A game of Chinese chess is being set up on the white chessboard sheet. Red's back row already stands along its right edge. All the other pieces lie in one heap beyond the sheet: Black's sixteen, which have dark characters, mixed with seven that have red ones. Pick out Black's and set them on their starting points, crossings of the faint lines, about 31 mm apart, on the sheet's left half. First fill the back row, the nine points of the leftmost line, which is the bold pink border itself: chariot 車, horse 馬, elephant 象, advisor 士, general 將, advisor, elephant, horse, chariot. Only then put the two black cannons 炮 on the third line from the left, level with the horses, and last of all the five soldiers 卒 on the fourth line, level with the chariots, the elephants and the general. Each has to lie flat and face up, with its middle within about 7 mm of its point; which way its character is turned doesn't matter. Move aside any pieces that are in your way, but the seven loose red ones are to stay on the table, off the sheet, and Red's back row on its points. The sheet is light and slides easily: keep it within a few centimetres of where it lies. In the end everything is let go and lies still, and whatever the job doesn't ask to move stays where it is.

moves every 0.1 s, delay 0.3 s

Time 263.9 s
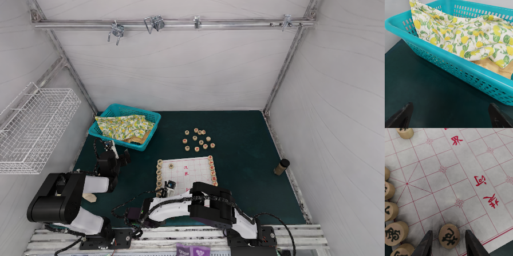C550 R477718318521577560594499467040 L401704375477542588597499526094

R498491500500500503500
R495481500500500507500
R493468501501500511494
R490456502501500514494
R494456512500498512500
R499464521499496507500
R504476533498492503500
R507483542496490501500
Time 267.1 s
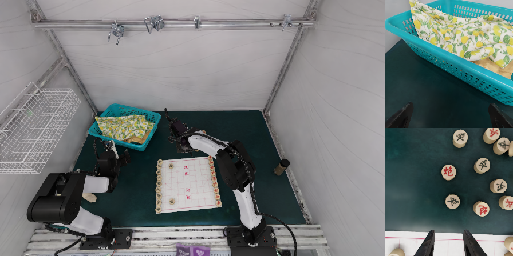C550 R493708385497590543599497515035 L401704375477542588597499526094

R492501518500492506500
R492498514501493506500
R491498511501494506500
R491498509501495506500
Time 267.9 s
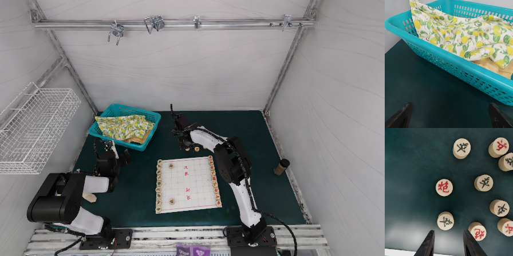C550 R494713391494592539597496524035 L401704375477542588597499526094

R491496509502497507500
R490493509502497507500
R490493509502497507500
R490493509502497507500
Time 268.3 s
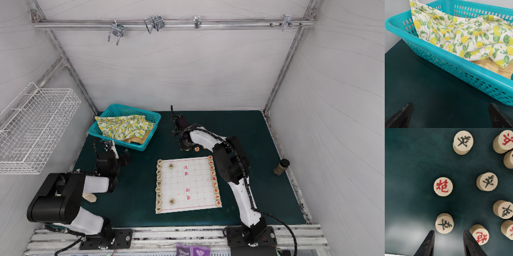C550 R495715391495593537597495524035 L401704375477542588597499526094

R491493508502497507500
R492494508502497506500
R493494507502498505500
R494495505502499504500
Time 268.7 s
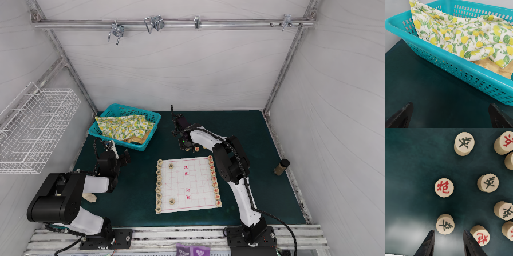C550 R494715392494593537597497525035 L401704375477542588597499526094

R496496503502499502500
R498498501
hold
hold
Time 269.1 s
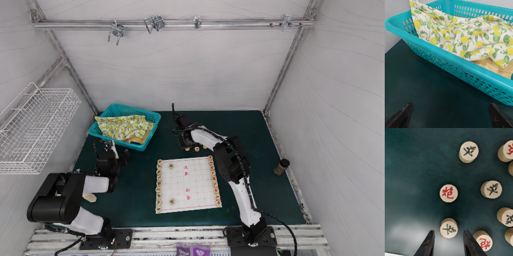C550 R492714393488592538596501527035 L401704375477542588597499526094

hold
hold
R501500498
hold
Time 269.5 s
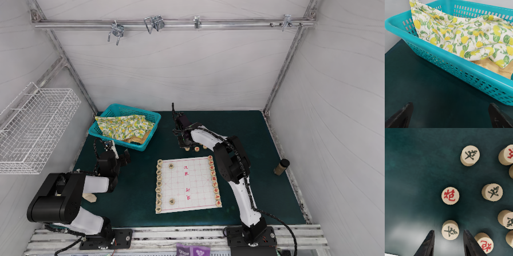C550 R492714394488591539596501527035 L401704375477542588597499526094

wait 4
R501498500
R501498501
R501503500499501499500
R501509499
R501513498498501498500
R502518497497500498500
R502519498496500498500
R503521497496500498500
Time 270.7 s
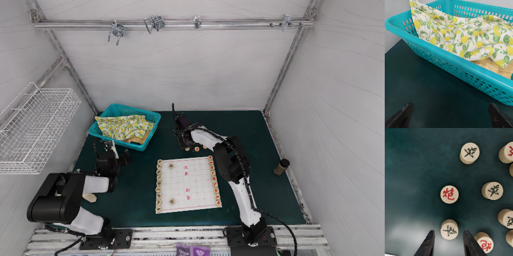C550 R493715393489592538596501527035 L401704375477542588597499526094

R502520497496500498500
R501517497497500498500
R500515498497500498500
R500515498497500498500
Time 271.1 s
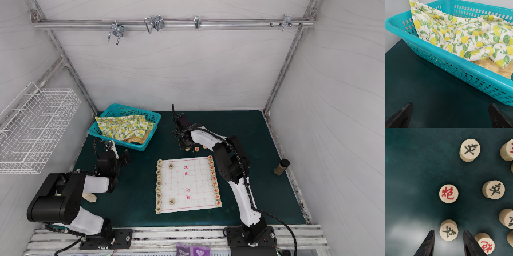C550 R493716393489592537596500527035 L401704375477542588597499526094

R501515498497501498500
R501514499497501499500
R501511499
R500504500
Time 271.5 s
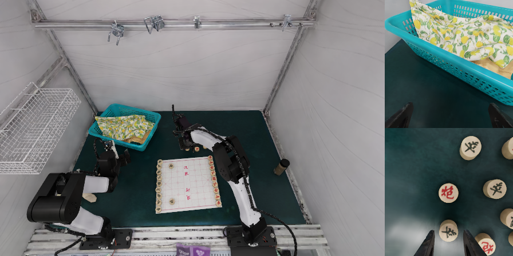C550 R493717393490592537596500527035 L401704375477542588597499526094

R499499501500500500485
R499498501500500501485
R499498501500500500492
R500499500500500500495
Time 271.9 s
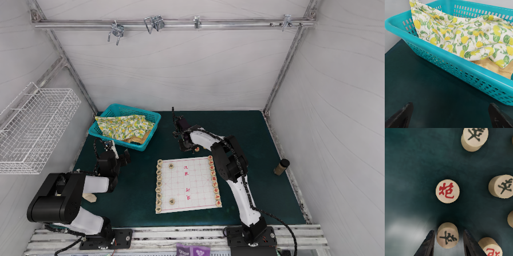C550 R494720392491593535596499527031 L401704375477542588597499526094

R499500499500500500495
R501501499499500500495
R499491501501500501505
R498482503503500502500
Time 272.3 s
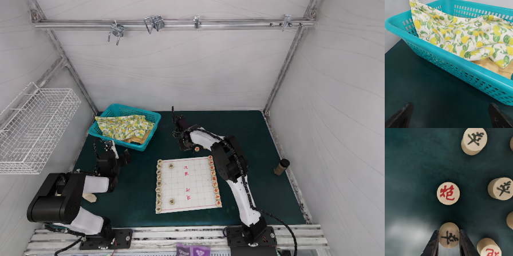C550 R493720393491593535596499527025 L401704375477542588597499526094

R496469504505500504500
R496458505508500505500
R493453499507500505500
R490450493507500505500
R487458479505500504500
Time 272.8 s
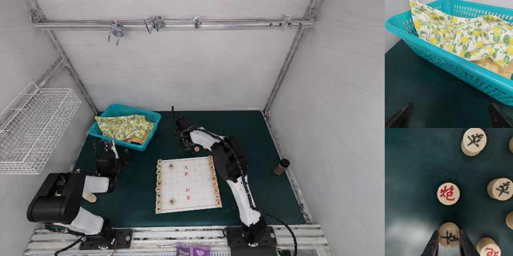C550 R493719393491593536596499527025 L401704375477542588597499526094

R483468466503500503500
R487477464
R488483462
R490486463
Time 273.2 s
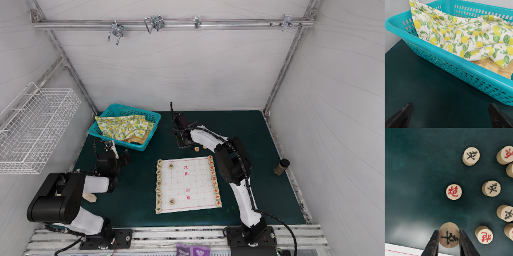C550 R489709389487591540596502527025 L401704375477542588597499526094

R490487460502502502500
R491485473503502503500
R490486475504502504500
R489489476505502504500
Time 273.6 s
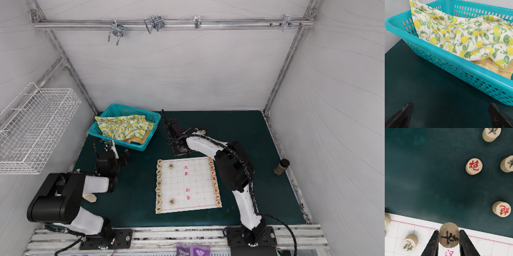C550 R485709377488592537596502528025 L401704375477542588597499526094

R491492472504502503500
R490490478504501504500
R491490484505502504500
R494491489505502504500
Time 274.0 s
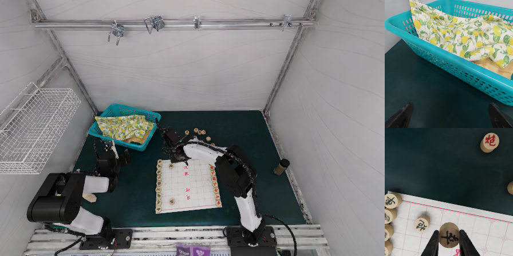C550 R482710367488592536596502528025 L401704375477542588597499526094

R496493490505502504500
R496493491505502504500
R496490495505501504500
R497490499504501503500
